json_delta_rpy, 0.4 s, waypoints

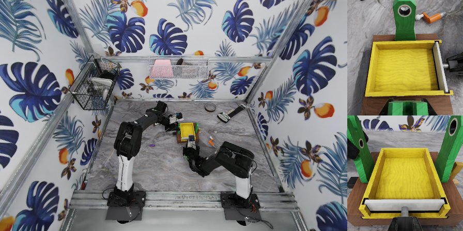R 331 -45 51, 94 8 -32, 8 -100 -1, 16. L 414 28 103, 5 -76 -64, -100 -6 0, 31. Camera -137 54 907, 63 0 -78, 1 -100 0

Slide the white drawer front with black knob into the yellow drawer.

{"right": {"position": {"x": -2.0, "y": 0.0, "z": 4.0}, "rotation": {"roll": -0.4, "pitch": 0.2, "yaw": -0.5}, "grip": 0.33}, "left": {"position": {"x": -2.0, "y": 0.0, "z": 4.0}, "rotation": {"roll": 0.0, "pitch": -0.3, "yaw": 0.0}, "grip": 0.49}}
